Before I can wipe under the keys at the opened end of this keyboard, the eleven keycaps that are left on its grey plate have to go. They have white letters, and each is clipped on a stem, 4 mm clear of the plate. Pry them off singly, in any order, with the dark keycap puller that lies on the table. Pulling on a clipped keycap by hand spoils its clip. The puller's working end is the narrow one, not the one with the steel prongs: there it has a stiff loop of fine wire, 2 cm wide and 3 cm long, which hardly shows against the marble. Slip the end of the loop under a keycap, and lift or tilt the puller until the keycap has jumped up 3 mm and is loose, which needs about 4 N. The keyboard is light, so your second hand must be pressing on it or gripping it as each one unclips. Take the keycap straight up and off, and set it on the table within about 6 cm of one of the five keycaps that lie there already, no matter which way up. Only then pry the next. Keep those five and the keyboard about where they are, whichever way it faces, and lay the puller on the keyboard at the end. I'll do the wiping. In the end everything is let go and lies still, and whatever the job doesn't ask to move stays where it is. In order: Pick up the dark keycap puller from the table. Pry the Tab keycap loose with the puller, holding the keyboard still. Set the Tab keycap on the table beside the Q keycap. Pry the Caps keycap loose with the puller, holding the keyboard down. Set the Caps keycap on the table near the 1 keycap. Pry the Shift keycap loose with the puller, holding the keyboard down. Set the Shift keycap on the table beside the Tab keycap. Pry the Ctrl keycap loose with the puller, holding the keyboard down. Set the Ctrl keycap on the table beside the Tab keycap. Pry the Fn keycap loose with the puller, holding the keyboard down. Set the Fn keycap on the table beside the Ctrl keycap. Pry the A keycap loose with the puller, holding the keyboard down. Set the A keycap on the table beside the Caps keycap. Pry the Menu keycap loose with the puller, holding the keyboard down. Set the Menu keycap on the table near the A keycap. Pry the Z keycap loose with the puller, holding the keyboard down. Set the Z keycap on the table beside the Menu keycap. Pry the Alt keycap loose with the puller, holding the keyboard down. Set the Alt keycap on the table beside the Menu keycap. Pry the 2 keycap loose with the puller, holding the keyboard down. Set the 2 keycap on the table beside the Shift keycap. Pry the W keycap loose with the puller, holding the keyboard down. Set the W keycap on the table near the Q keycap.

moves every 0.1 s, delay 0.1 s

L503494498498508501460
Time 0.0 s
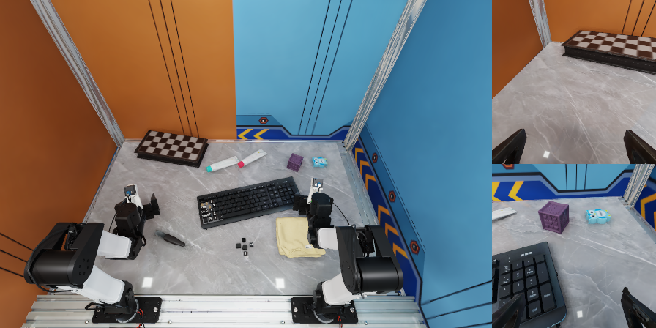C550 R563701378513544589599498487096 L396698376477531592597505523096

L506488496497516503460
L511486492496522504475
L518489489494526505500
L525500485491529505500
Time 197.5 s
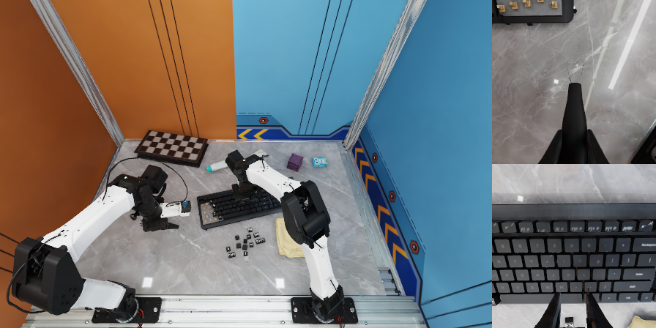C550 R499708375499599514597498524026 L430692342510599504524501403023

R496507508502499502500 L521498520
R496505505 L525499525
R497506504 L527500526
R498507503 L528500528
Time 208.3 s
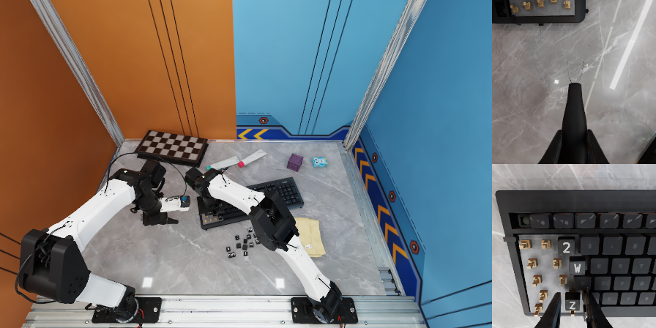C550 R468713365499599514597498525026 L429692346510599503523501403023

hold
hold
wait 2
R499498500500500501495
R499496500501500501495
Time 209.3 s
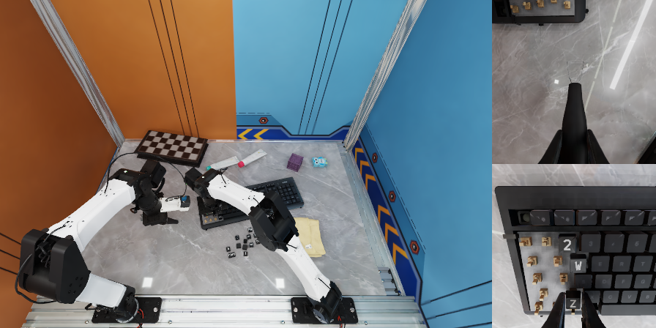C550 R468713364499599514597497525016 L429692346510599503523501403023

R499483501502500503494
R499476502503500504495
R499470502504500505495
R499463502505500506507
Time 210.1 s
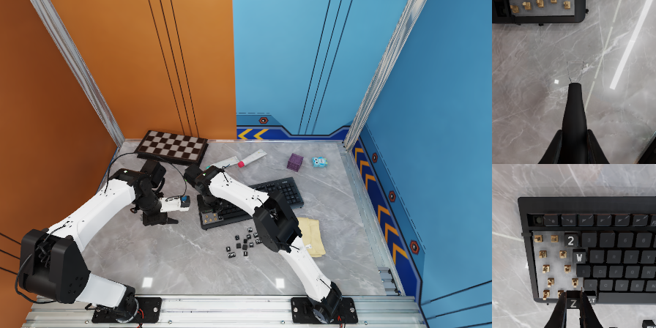C550 R467707364496598517597500525015 L429692346510599503523501403023

R500486500
R500486500502500502500
R500486501502500502500
R500487501502500502500
R500492501
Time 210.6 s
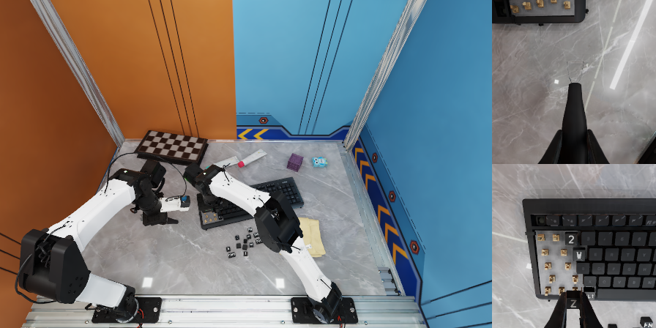C550 R467704364494598518597501525015 L429692346510599503523501403023

hold
R501503500
R501504500
R500504500
R500504500
R500503500
R500503500
R500503500
R500503500
R500503500
R514501494
R527498487499500499500
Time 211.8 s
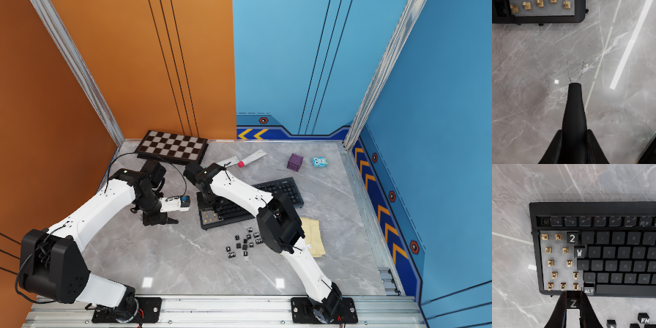C550 R468703364494598519597501525015 L429692346510599503523501403023

R525496488
R524488491501501502500
R525487493503501504500
R531494490
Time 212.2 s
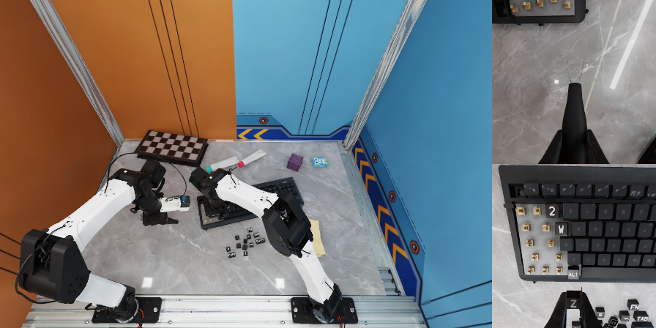C550 R477704357497599515596498527015 L429692346510599503523501403023

R534499490501501502500
R532502492502501502500
R529504492
R523508495502501503500
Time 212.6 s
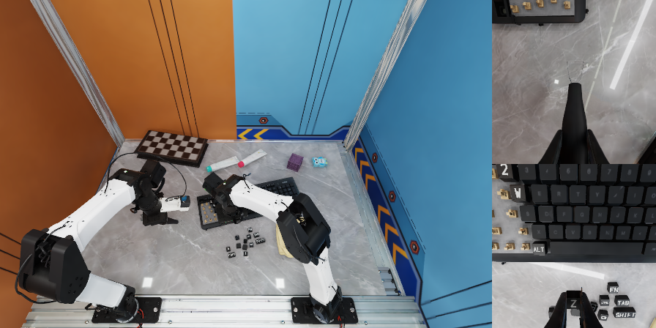C550 R489706351500599514596496526015 L429692346510599503523501403023

R516510499502501504500
R511511501502501504500
R506511503502501504500
R501509505502501504500
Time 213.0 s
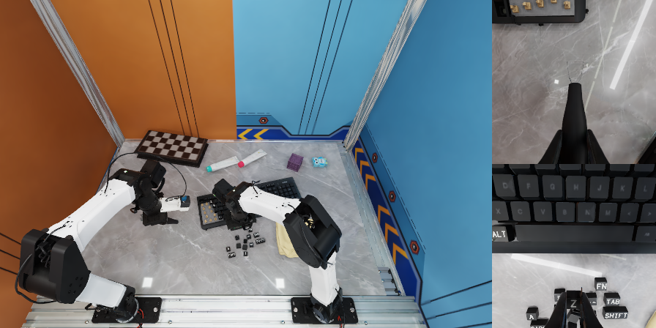C550 R494711349500599514596496526015 L429692346510599503523501403023

R498505506502501504500
R498505505502501504500
R500507504501501503500
R502509502
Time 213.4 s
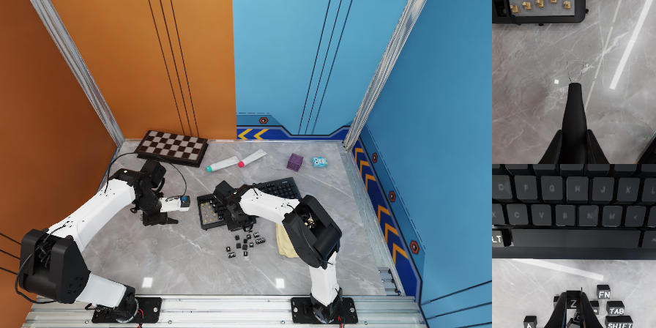C550 R493713350498599516596498526015 L429692346510599503523501403023

R501509502
R501510502
R502510502
R502509501
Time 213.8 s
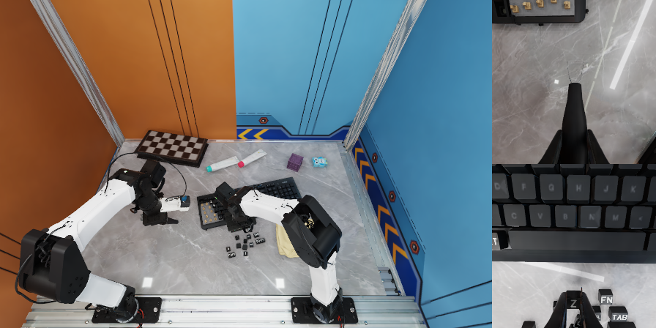C550 R493714350497599517596498526015 L429692346510599503523501403023

R503508501
R503508501
R504508500
R504508500
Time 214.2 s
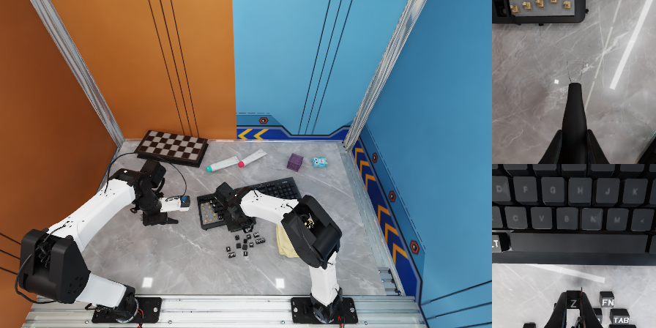C550 R493714350497598517596499526015 L429692346510599503523501403023

R503507499
R501505499
R500503499
hold
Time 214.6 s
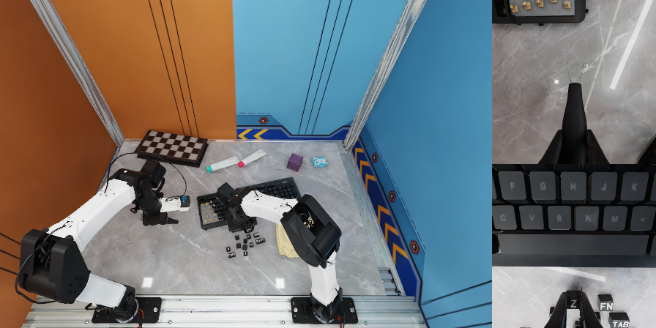C550 R494716350497599516597499526015 L429692346510599503523501403023

hold
hold
R500499500500500500514
R500497501501500500511
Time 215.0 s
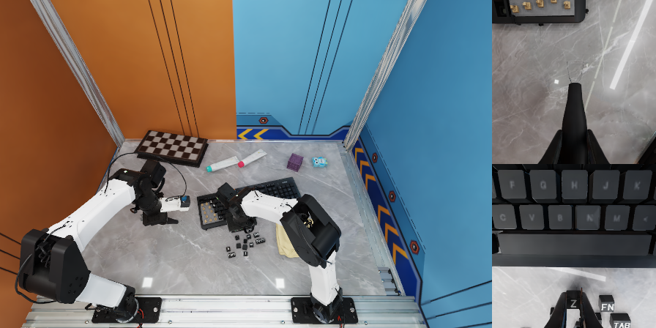C550 R494716350496599516597499526019 L429692346510599503523501403023

R498482503504500503507
R496468505507500506500
R494454508510500509500
R494456507510500509500
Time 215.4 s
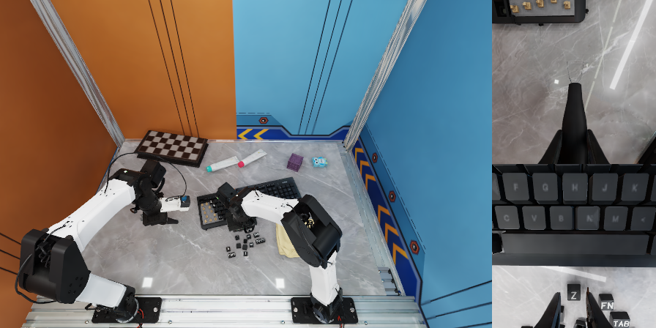C550 R493712351494598518597501526026 L429692346510599503523501403023

R498454512507500506500
R503456516503500502500
R504460517501500500500
R507468526499500499500
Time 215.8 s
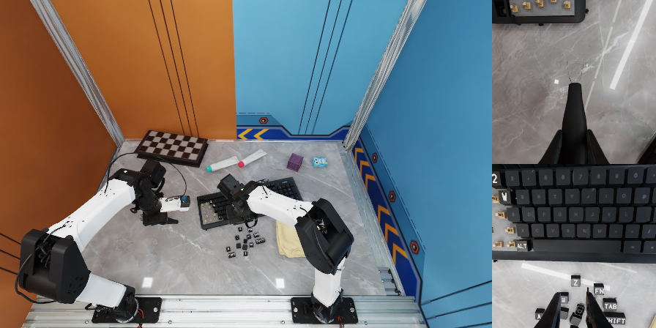C550 R493700356489596524597505524026 L429692346510599503523501403023

R513483529497499496500
R516494531495498495500
R517504531494498494500
R515509530494497495500
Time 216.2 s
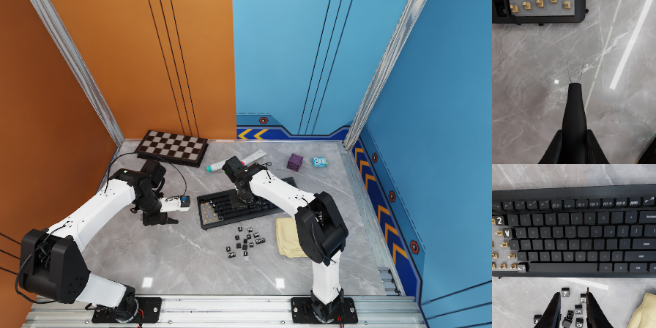C550 R497698367493598521597502523026 L429692346510599503523501403023

R512510529495497496500
R510518525496497497500
R507524521498497498500
R502521513499497499500 L514499505
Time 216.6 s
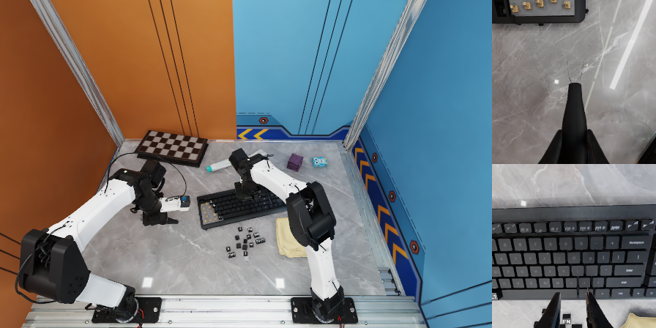C550 R502706376498599515597499523026 L429692346510599503523501403023

R497515509 L528499510
R495505507502498501500 L529498512
R496502504503499501500 L534496516
R497505502 L536495518502497500490
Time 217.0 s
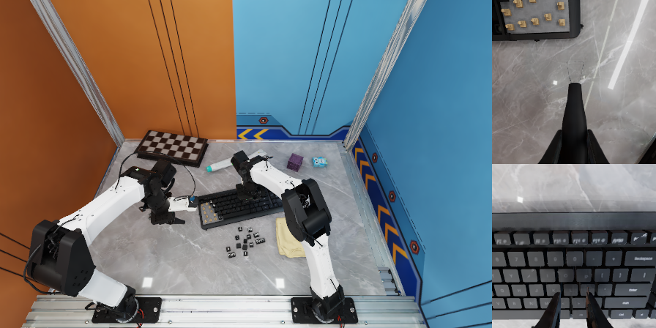C550 R502710378498599515597499524026 L437693348510599501521499402023

R498506501 L537496519502497500490
R497505501 L538500518502497500490
R496504502 L533503516502496500490
R497505501 L530503515503496500490
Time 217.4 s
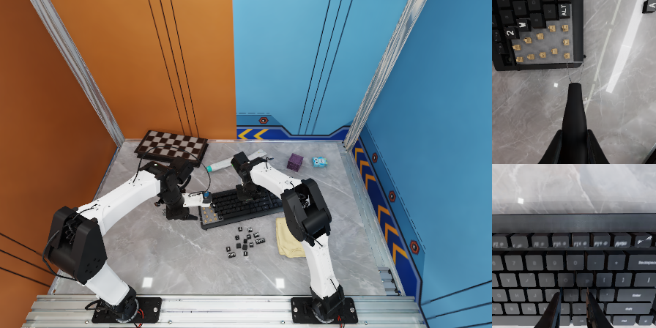C550 R502712378497599516597499524026 L448694352510599500521498402023

R497505500 L526502514503497500490
R498504499 L519500512503497500490
R498504499 L514502511503497500490
R498505499 L510504509503498500490
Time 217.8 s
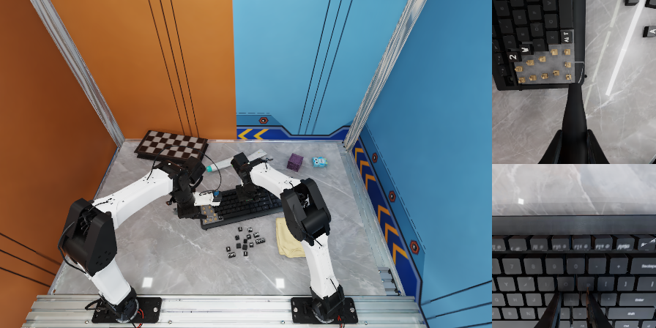C550 R502713378497599516597499524026 L454696354510599500523498403023

R498505499 L509506507503498500490
R498506499 L508506506503499500490
R498507499 L507508505
R498508499 L506510503
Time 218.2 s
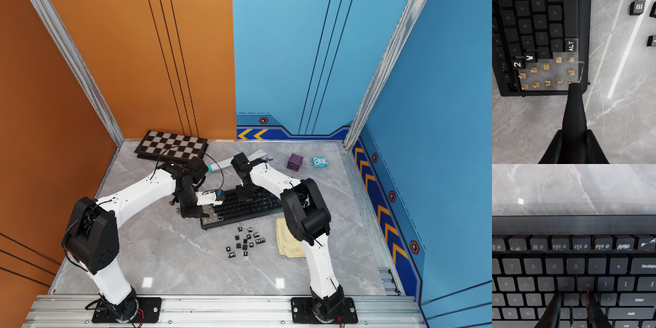C550 R502713378497599516597499524026 L456697355512599503523500403023

R498509499 L505512502
R498509499 L504510502
R498509499 L503507502
R498509499 L503504502
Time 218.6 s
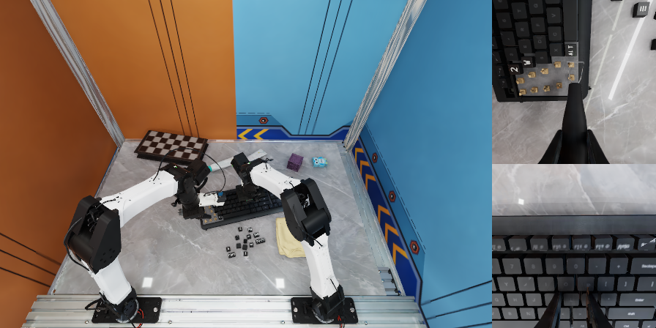C550 R502713378497599516597499524026 L457700355512599502523500403023

R498509499 L502503501
R498509499 L501503500
R498509499 L501503500
R498509499 L500502500
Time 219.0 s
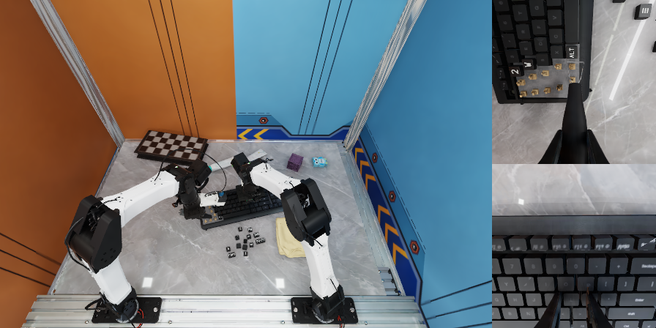C550 R502713378497599516597499524026 L458700355511599503523500403023

R498509499
R498509499
R498509499
R498509499
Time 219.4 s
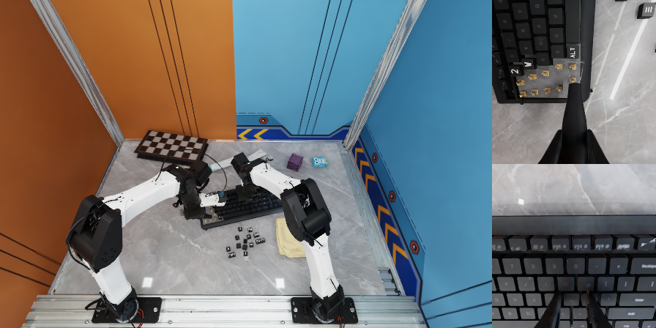C550 R502713378497599516597499524026 L457700356510599503524501403023

R498509499
R498509499
R498509499
R499509499 L500502500
R500509499 L500504501499500501490
R500509499 L500506501
R500509499 L501507501
R500509499 L501505502499500501490
R500509499 L501505502
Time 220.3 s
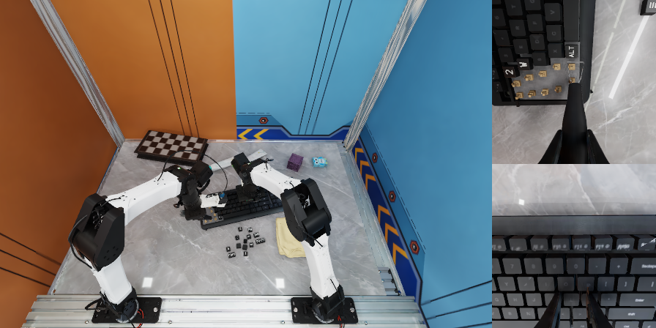C550 R502713378497599516597499524026 L457703355509600502524500403023

R500509499 L501505502
R500509499 L502503502
R500509499 L502502503
R500509499 L503502503
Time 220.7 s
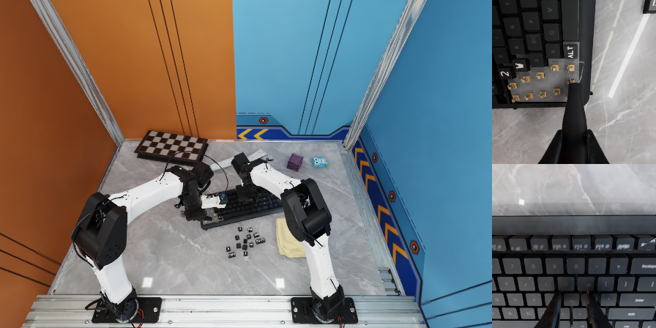C550 R502713378497599516597499524026 L458704356509600501524499403023

R500509499 L504502502500501500490
R500509499 L505502503
R500509499 L506501503501501499490
R500509499 L506501503
R500509499 L505502505495501498490
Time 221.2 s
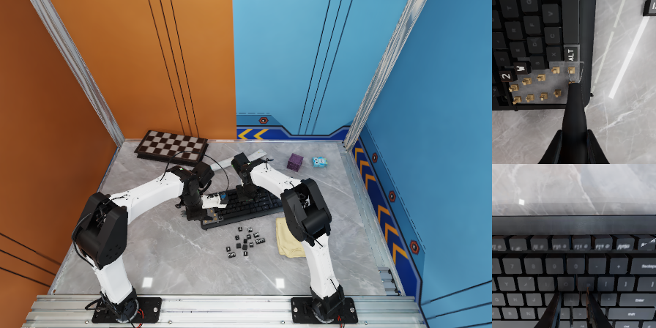C550 R502713378497599516597499524026 L458704356509600502523500403023

R500509499 L503502508489501496490
R500509499 L502502510483501495490
R500509499 L501503509478501493490
R500509499 L501504509478501492490
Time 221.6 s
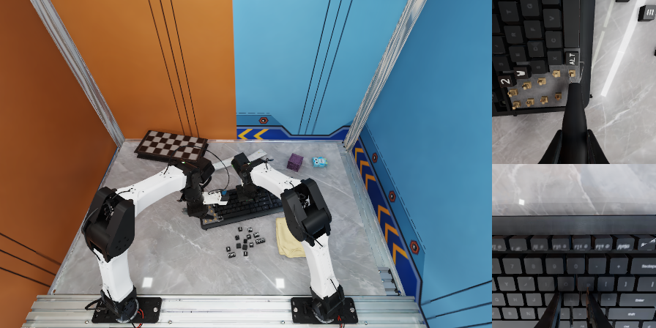C550 R502713378497599516597499524026 L459703358511599488523485404023

R500509499 L500504509478501492490
R500509499 L494503504485502494490
R500509499 L489502499491502495490
R500509499 L487499497497502497490
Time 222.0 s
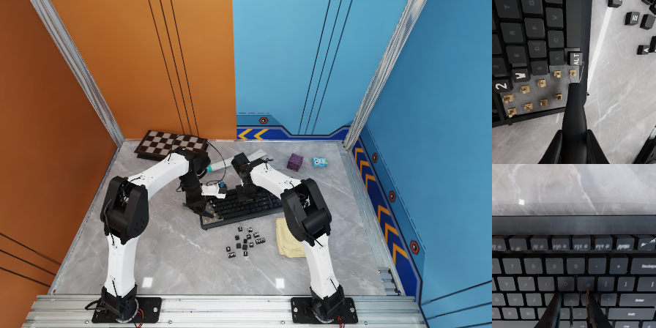C550 R502713378497599516597499524026 L458704360518594471523467408023

R500509499 L487495496498502499490
R500509499 L491484496
R500509499 L494474496501502501490
R499494502502499502500 L485469493505501503490
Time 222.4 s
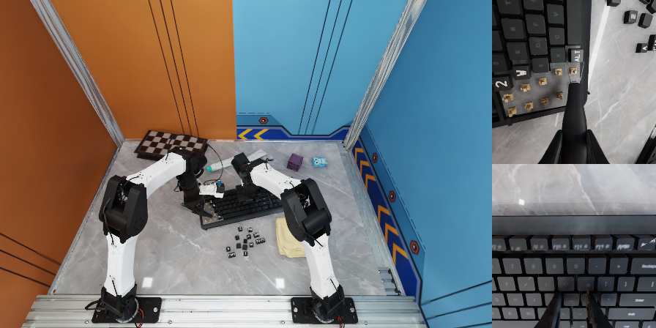C550 R502713378497599516597499524026 L456703360518594470522466409023

R497479504506499504500 L478466490509501502490
R496465506509499505500 L471464486512501503490
R496462507510499505500 L474469490511500502490
R487459501508499504500 L469478491513501502490
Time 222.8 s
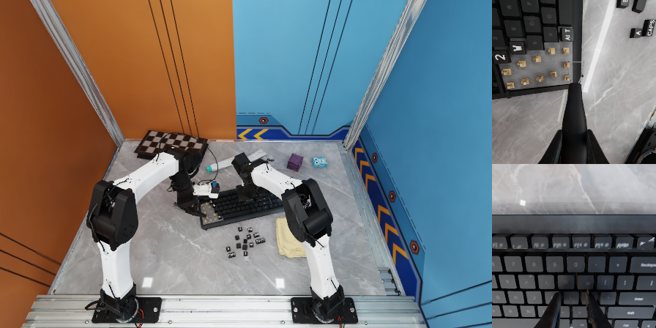C550 R502710378495598519597501525026 L450695356515596477523474406023

R479464493505500503500 L464487490514501502490
R472468487 L456491486515501503490
R475472488 L468488494514502502490
R471477484502501500500 L472488497515503501490
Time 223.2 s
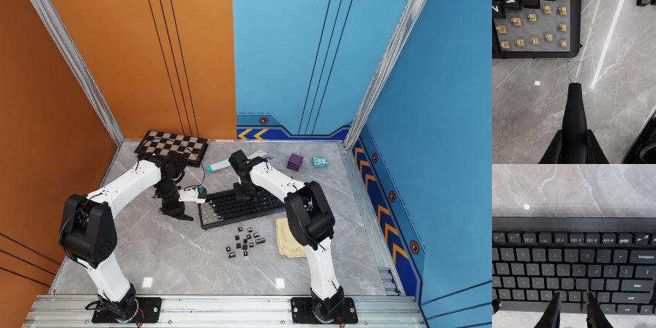C550 R496705376493598520596502527026 L438694351512598487526485405023

R470482481500502499500 L472492497515503502490
R467484480500503499500 L468495492515502502490
R463493476499503498500 L477492497512502501490
R468503476498503497500 L489491504509503500490
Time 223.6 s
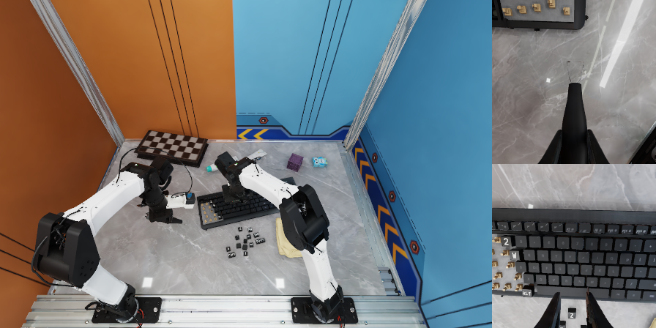C550 R486701370492598520596502528026 L430694347510599498526495404023

R474506478498504496500 L497493507506503500490
R480503484499504497500 L498495505504503500490
R484502490500504498500 L498495503503502500490
R487502494501504499500 L498495502502502500490
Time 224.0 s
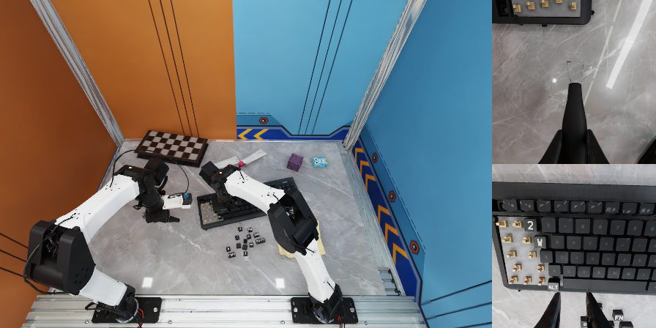C550 R479705363495599516596500527026 L430693349510600501524499403023

R489503496501503499500 L498496501
R490503496 L499496501
R490502497 L499496501
R489501498 L500496500
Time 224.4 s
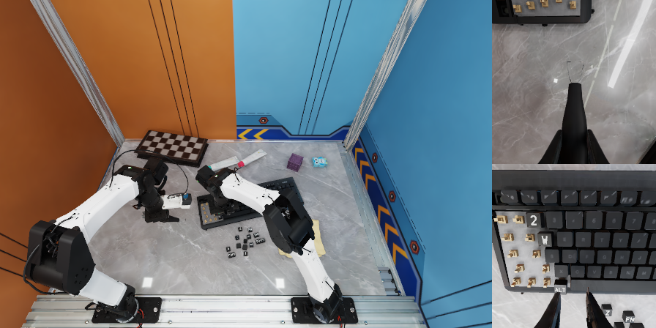C550 R477708361497599514597500526026 L429693349509600502523499403023

R489501498502501500500 L500497500
R490503498 L500498500
R491502498
R492499500
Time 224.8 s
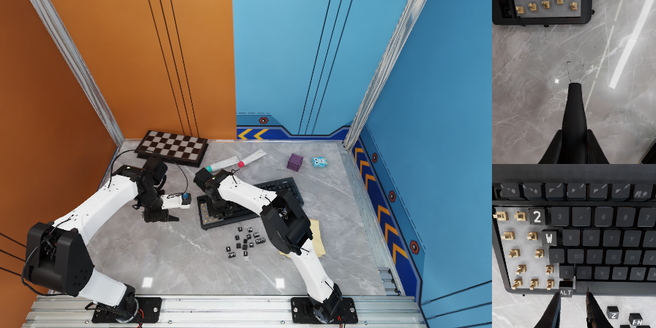C550 R476710360497599514596499526026 L429692349510600503523500403023

R492496501
R493496501
R494496501
R494496501
R494496501
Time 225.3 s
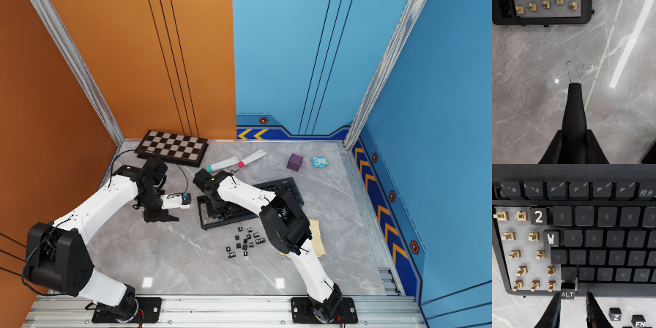C550 R475710360497599514597499526026 L429692349510600502523500403023

R494496501
R495496502
R498497502
R500498501
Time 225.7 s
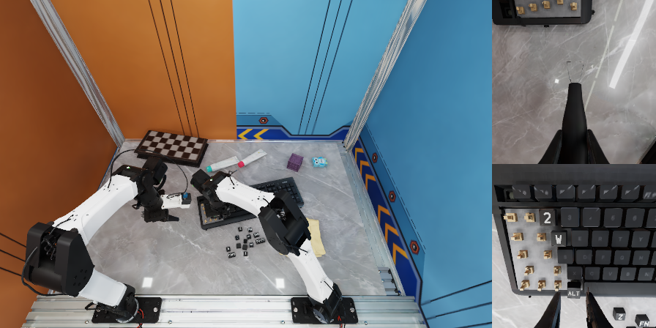C550 R474709360496599516597499525026 L429692349510600502523500403023

hold
hold
R501503500499500499500
R501505500
R500507500
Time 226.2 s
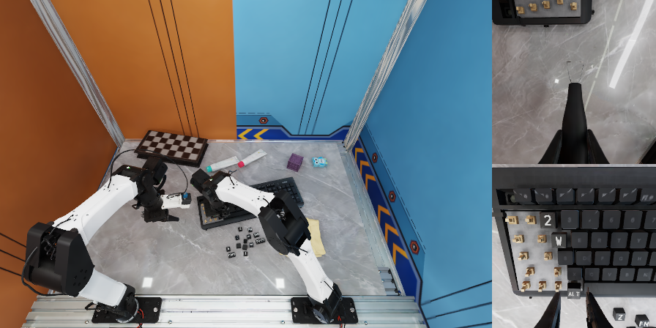C550 R473710361497599516597499525026 L429692349510600502523500403023

R501508499
R501507499499500499500
R501507500
R501507499
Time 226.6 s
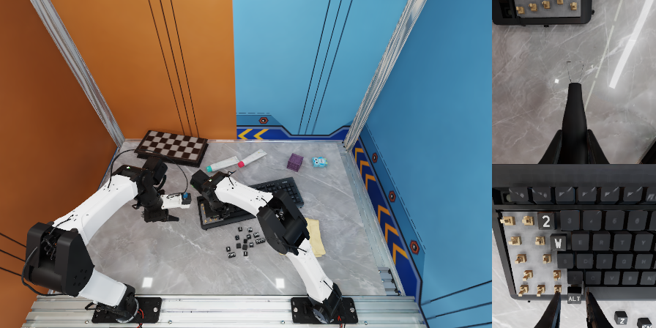C550 R473711361498599516597498525026 L429692349510600502523500403023

R501506499
R501504499
R501503499
R502503499
R502503499
R502503499
R502503499
R502503498
R502503498
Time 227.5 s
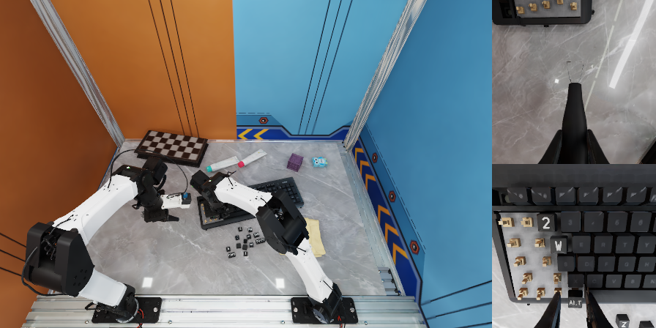C550 R473712361497599516597499525026 L429692349510600502523500403023

R502503498
R502502499
hold
hold
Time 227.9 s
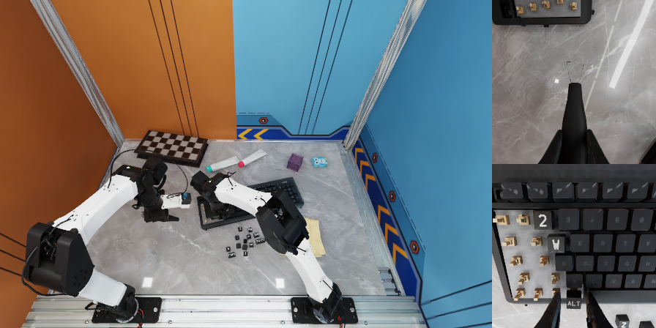C550 R474713361498599515597498525026 L429692349510600502523500403023

hold
R500498500500500500495
R500497500500500500495
R500496500500500500494
R499496500500500500494
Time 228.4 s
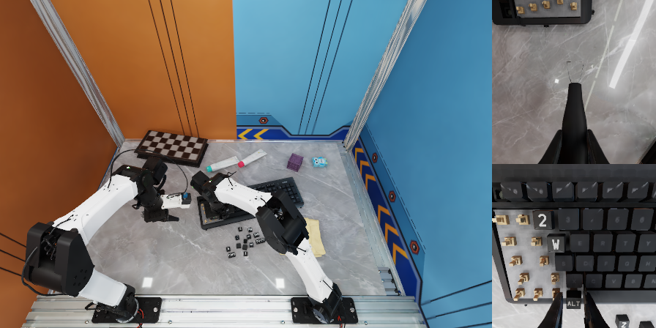C550 R474713361498599515597498525021 L429692349510600502523500403023

R499493501500500501494
R499490501501500501494
R498483501502500503494
R498476502503500504495
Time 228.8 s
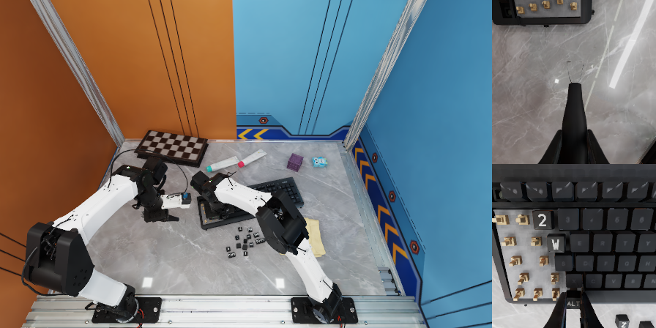C550 R474713361498599515597498525015 L429692349510600502523500403023

R498470502504500505495
R498463502504500506495
R498464502504500506507
R498467501504500505500
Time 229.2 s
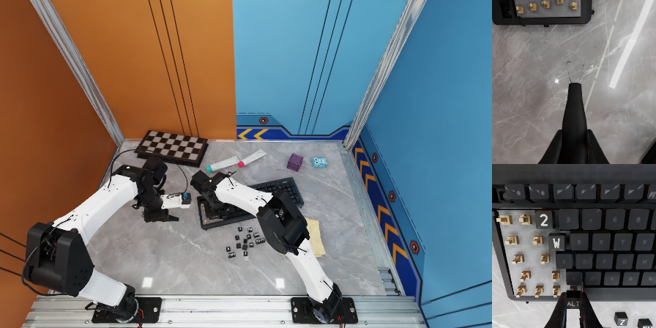C550 R474710361497599516597499525014 L429692349510600502523500403023

R498472501503500504500
R498476501503500504500
R498477501503500504500
R498477502503500504500
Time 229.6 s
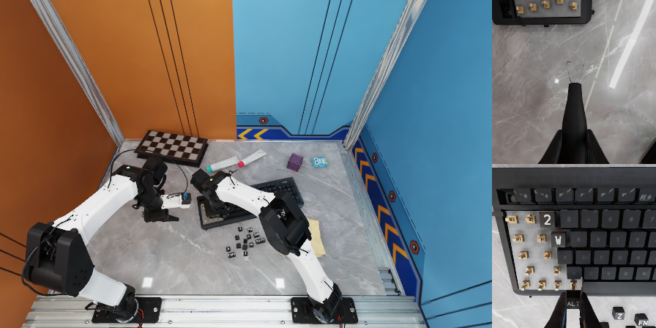C550 R474709361496599517597499525015 L429692349510600502523500403023

R498479502503500504500
R498485501502500502500
R499494501
hold
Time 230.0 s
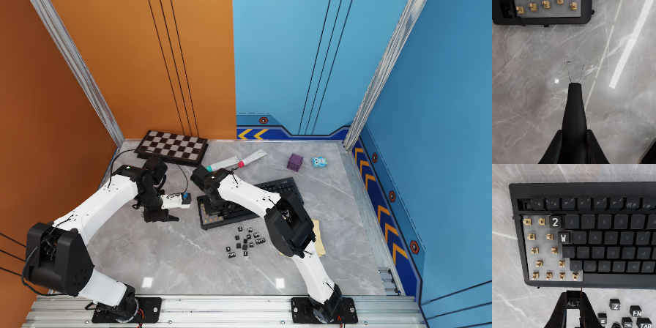C550 R473703361493598519597502525015 L429692349510600502523500403023

hold
R499502501
R499501501
R499502501
R499503500
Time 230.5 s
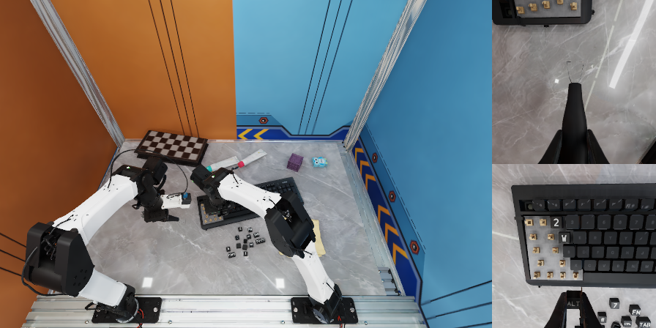C550 R473702361493598519597502525015 L429692349510600502523500403023

R500503500
R500503500
R500503500
R500504500
R500504500
R500504500
R507501487498500499500
R515499473498500498500
R515499472498500498500
R516496467499500499500
R514493469501501501500
